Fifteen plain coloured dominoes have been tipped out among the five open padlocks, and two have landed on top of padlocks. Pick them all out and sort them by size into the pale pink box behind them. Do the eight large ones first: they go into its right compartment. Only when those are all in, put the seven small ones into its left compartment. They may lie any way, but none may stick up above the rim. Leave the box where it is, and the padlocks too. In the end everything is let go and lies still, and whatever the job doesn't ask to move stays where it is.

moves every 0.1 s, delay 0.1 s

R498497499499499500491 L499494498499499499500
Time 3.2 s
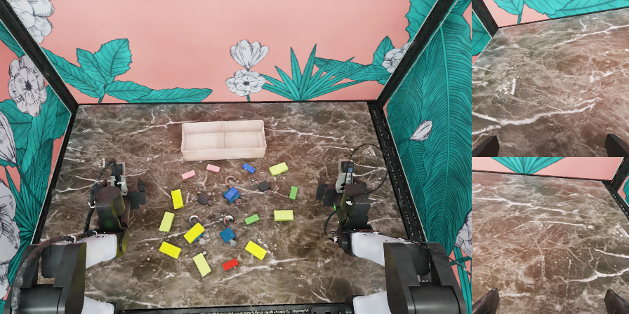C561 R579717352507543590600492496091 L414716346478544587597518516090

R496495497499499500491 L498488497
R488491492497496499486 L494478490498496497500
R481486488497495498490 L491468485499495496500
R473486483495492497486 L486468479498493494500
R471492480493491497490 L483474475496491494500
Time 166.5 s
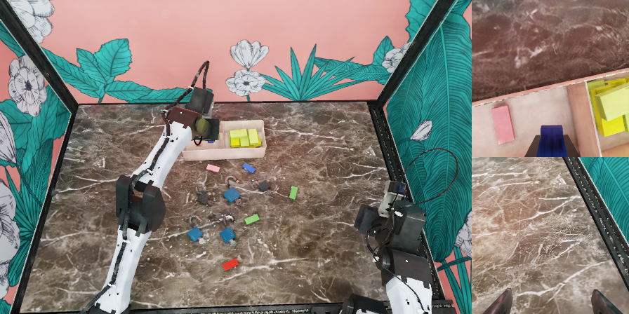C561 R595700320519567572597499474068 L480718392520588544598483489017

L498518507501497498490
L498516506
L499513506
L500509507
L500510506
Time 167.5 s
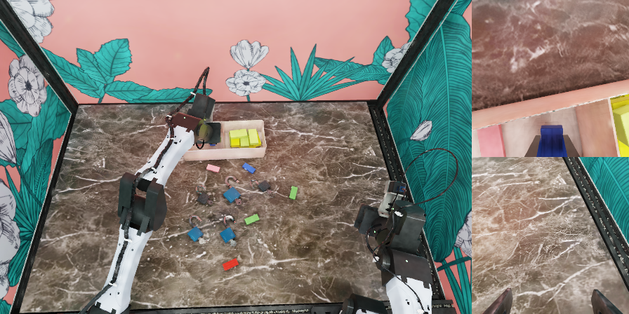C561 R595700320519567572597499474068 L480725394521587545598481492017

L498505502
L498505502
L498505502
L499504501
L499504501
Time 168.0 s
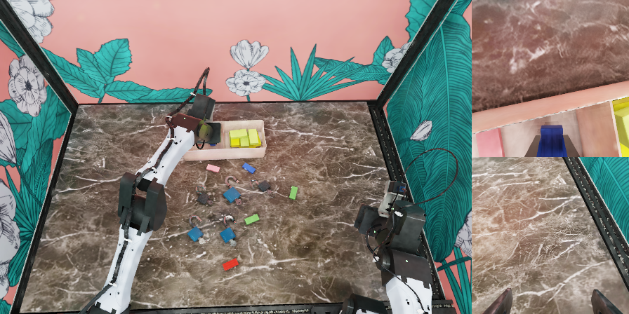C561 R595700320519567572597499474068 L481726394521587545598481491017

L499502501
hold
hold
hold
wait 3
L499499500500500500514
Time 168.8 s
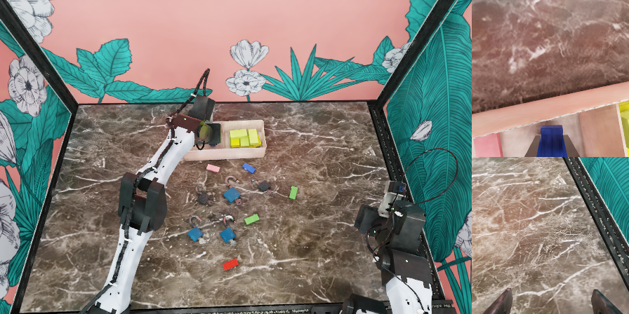C561 R595700320519567572597499474068 L481726394521587545598481491017

L499499500500500500512
L499499500500500500509
hold
hold
hold
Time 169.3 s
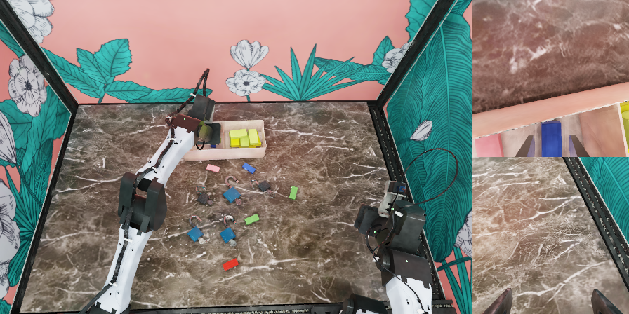C561 R595700320519567572597499474068 L480726394520587545598481492029

L500486500501500499500
L499474499503500498500
L496460495503500498500
L493447490504500498500
L494431481505501499500
L496420474506503499500
L499433480506503499500
L501446475505505501500
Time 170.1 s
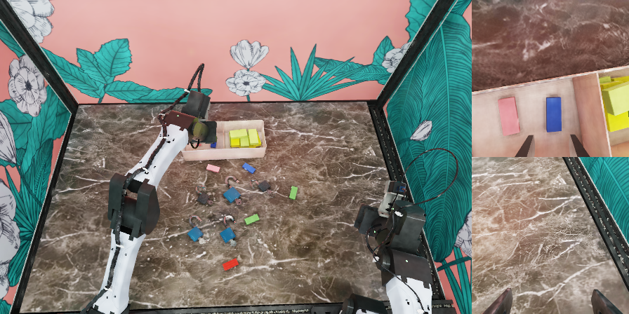C561 R595700320519567572597499474068 L477712389521586546598481492029

L502461468503506504500
L501472461502507506500
L504468461504508506500
L507468462507509505510
L508470465509509504510
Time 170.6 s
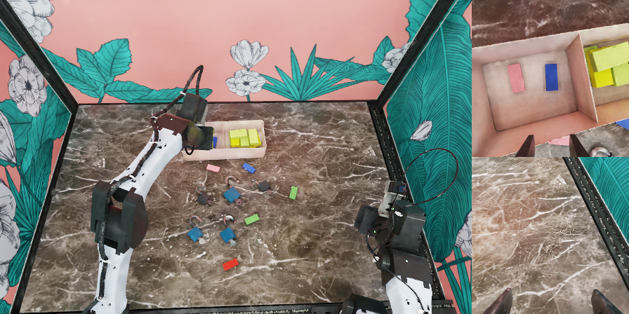C561 R595700320519567572597499474068 L476708377518589542598486487031

L508481469509509504516
L510489473509509505510
L513503481507508505515
L514513487506508505510
L512505495506506503506
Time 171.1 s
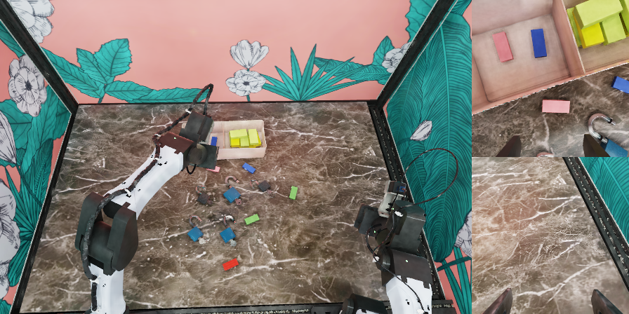C561 R595700320519567572597499474068 L479712363515590542597494477057

L510507501506505503511
L510509506506504503511
L510516505504504503505
L510519502502504504500
L508520501500504503500
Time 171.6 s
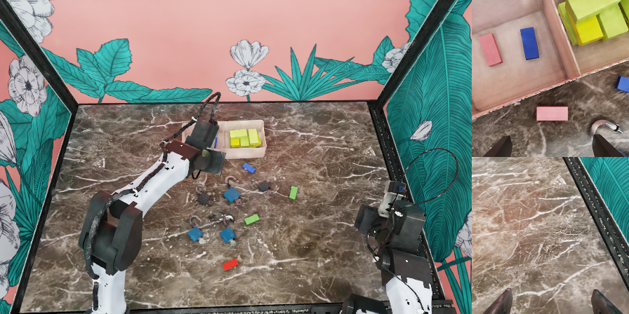C561 R595700320519567572597499474068 L481717365515588544596497474068

L507516501501503503500
L507512502501503502500
L507510502502503502500
L507510501501503502500
L507509501501503501500
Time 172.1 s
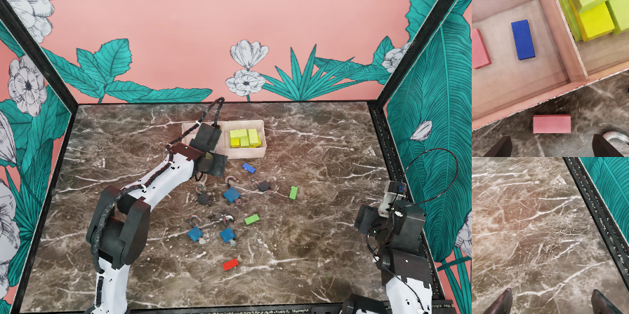C561 R595700320519567572597499474068 L481723366514589544596499473068

L507508500501502501500
L504505500
L502504499
L501503499
L501503498
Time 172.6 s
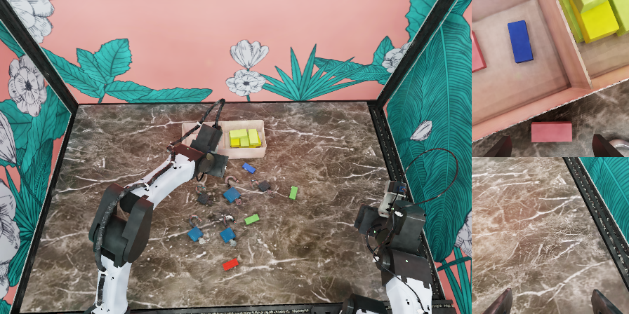C561 R595700320519567572597499474068 L482724367514588544596499472068

L502501498
L503502497
L503502497
L501502498
L501501498
hold
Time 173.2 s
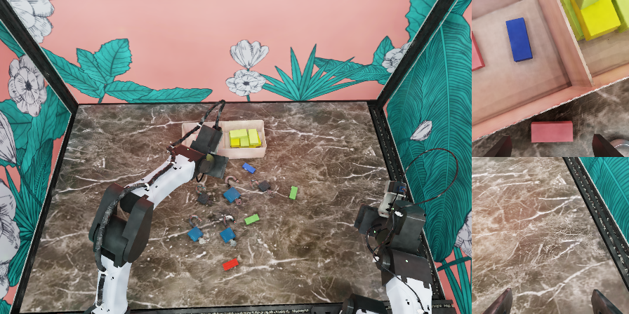C561 R595700320519567572597499474068 L482725366514589544596499471068

hold
L502499499
L502498500
hold
hold
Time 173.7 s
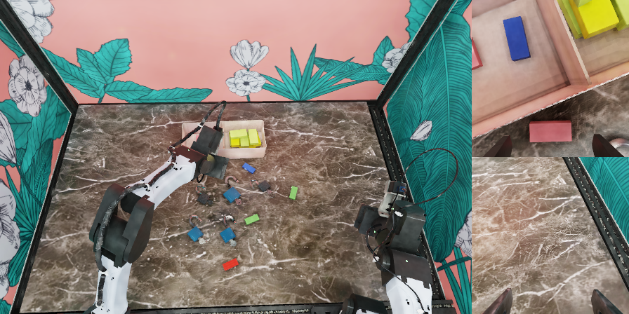C561 R595700320519567572597499474068 L482725366514589544596500471068

hold
L499504500
L499507501
L499511500500499500500
L499510500
L499511500
L499512500
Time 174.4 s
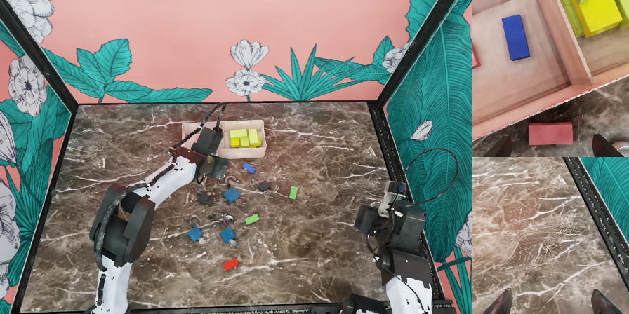C561 R595700320519567572597499474068 L482727366514588545596500471068

L499513500
L499515500
L499512500
L499509500
L499505500
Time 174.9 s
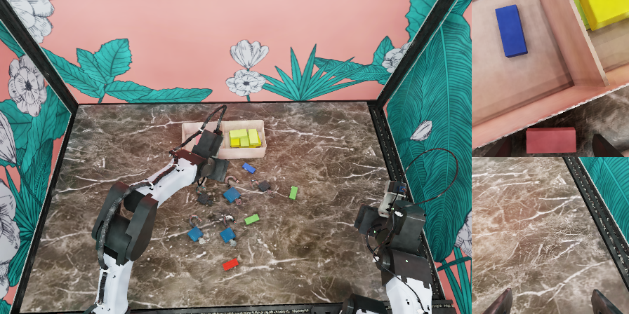C561 R595700320519567572597499474068 L482730366513588545596500471068

L499504500
L499504499
L499504499
L499502499
hold
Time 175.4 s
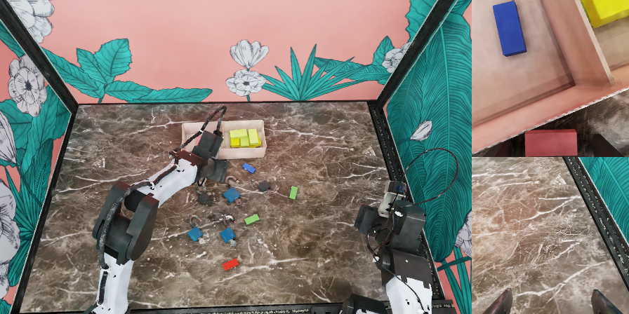C561 R595700320519567572597499474068 L482731366513588545596500471068

hold
hold
L500499500500500500461
L500499500500500500461
L500499500500500500481
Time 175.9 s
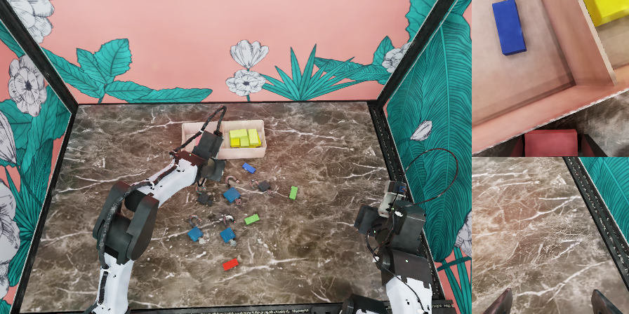C561 R595700320519567572597499474068 L482731366513589545596500471041

L500499500500500500489
L500499500500500500489
L500499500500500500489
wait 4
L500487500501500499490
L501474500503500498490
L501461495504499498490
L501448491504499498490
L502429497507494496490
L502418503509490495490
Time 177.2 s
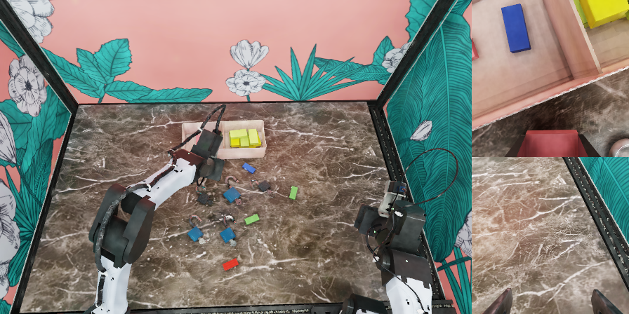C561 R595700320519567572597499474068 L481725364513588545596500472041

L495431515507484496490
L488447524505479498490
L483461527503479500490
L481474529501480501490
L480491529498482502490
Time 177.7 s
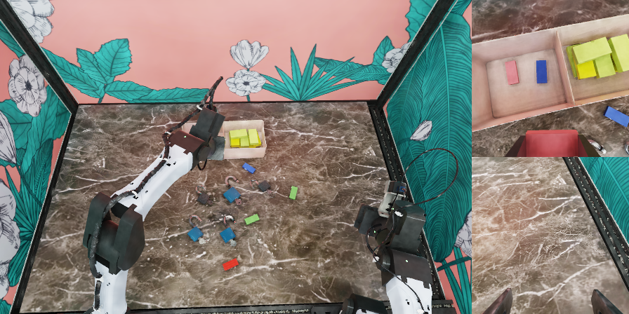C561 R595700320519567572597499474068 L481701373507583556600497492041

L479498530498484502490
L481502530498489502490
L484503530499493501490
L487508529499496501490
L488514528
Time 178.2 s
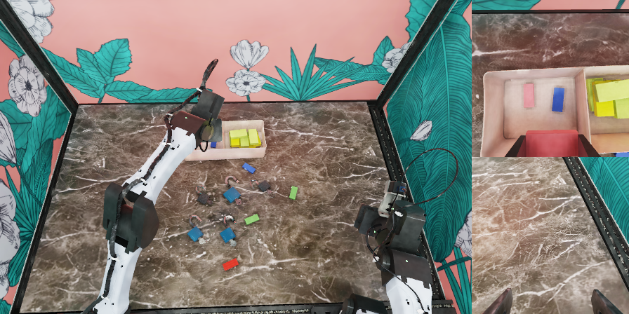C561 R595700320519567572597499474068 L476703386499583556600498506041

L490521524
L492525521
L494529515
L496528513499502501490
L497522511
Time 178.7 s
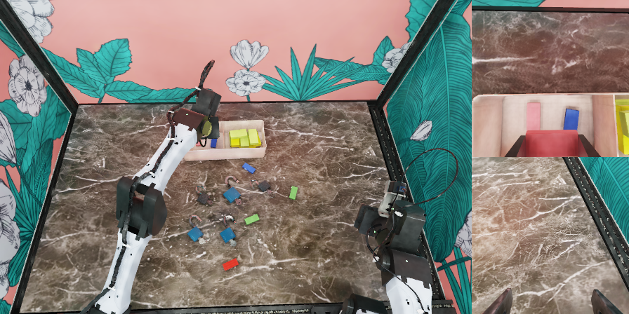C561 R595700320519567572597499474068 L473714393496585553600500508041

L498521509500502500490
L497519507
L497519506500501500490
L497518506
L497515506
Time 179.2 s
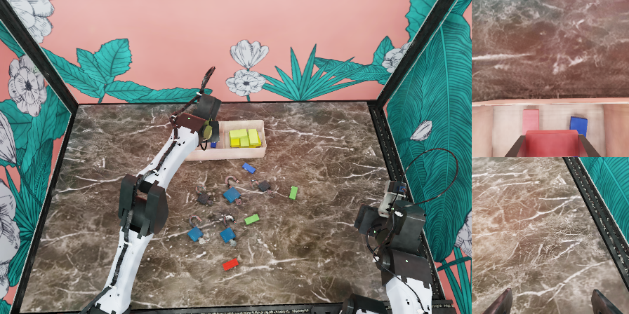C561 R595700320519567572597499474068 L473721394495585552600501508041

L497514505499501500490
L496513504
L497510505
L500504504
L503500504
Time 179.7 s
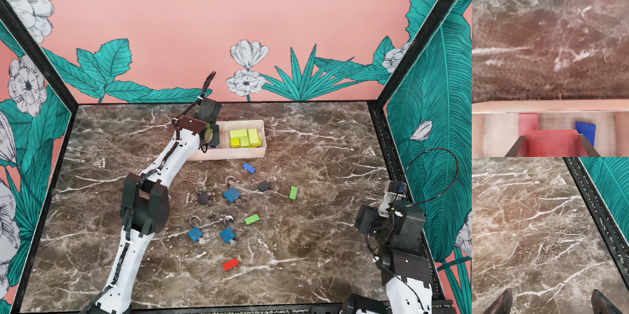C561 R595700320519567572597499474068 L473726394495586550600502508041

L502499504
L502499504
L502499504
L502499504
L502499504
L502499504
L502499503
L501498503
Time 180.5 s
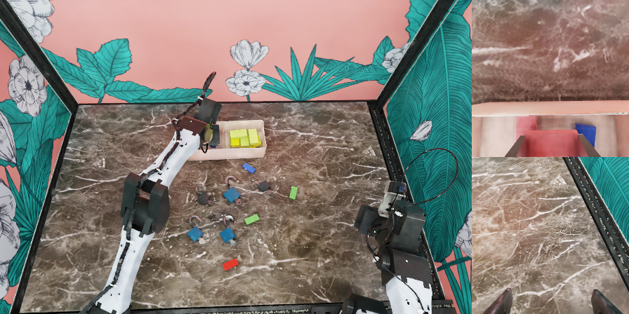C561 R595700320519567572597499474068 L473726394495586550600501507041

L501497503
L500497502
L500498501
hold
hold
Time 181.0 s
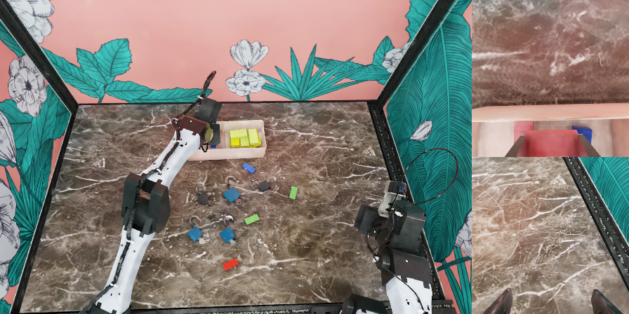C561 R595700320519567572597499474068 L474726395496586552600501507041

L499500499500501500514
L499500499500501500512
L499501499499500500508
L498501498
L498501498
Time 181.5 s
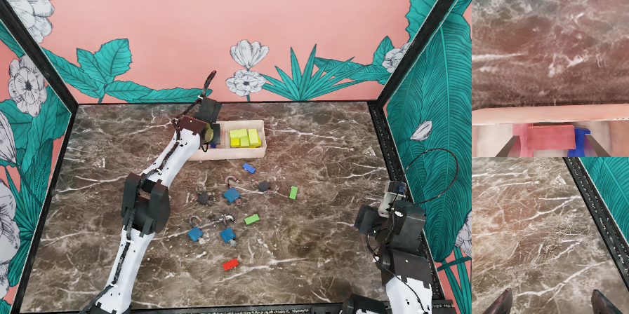C561 R595700320519567572597499474068 L474726395497585552600500506053

L498501498
L499488497501500500500
L501474497503500499500
L503460491503501499500
L505444486504502498500
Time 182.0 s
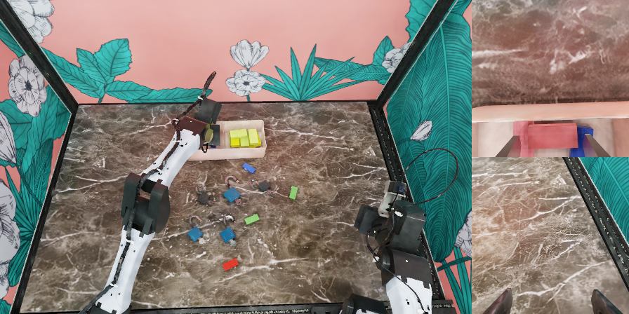C561 R595700320519567572597499474068 L474727394496586551600501506053

L508431477505507498500
L510427470505512498500
L514438465504515499500
L519451465503517499500
L523467464502518500500
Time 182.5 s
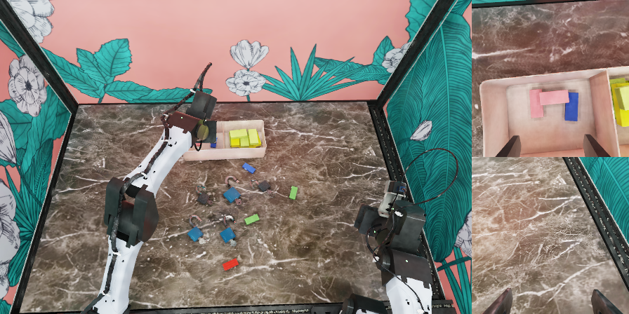C561 R595700320519567572597499474068 L473709386501585552600500498053

L524476464502518500500
L525478465503519499500
L526475467504519498500
L527473469506520497500
L527474469506520497500
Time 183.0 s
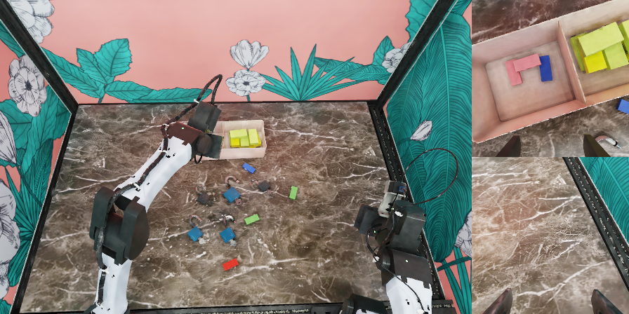C561 R595700320519567572597499474068 L480706371510588547597501477053

L527479468505520497500
L528481468505521497500
L528485468505521497500
L528486468505521497500
L528487468505521497494
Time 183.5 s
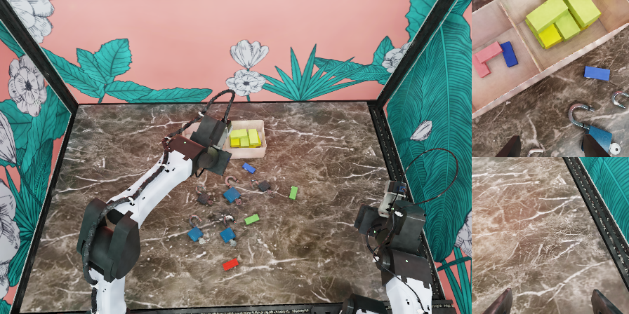C561 R595700320519567572597499474068 L488705359520588543589501455053

L529487468505521497494
L528488468504521497495
L528489468504521497500
L527491468504521497500
L527493467504520497500
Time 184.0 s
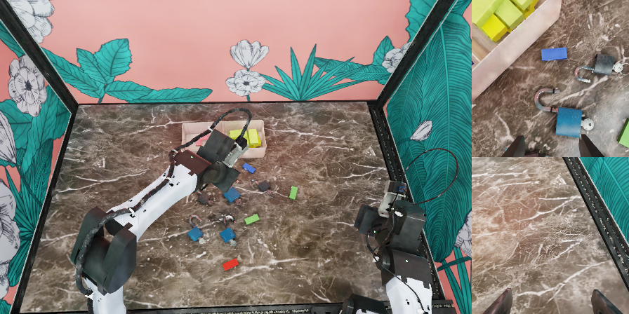C561 R595700320519567572597499474068 L497708346530588536575501433045

L527494467504520496500
L528494467504519496500
L527495468504519496500
L528496468503518496500
L527500468503517496500
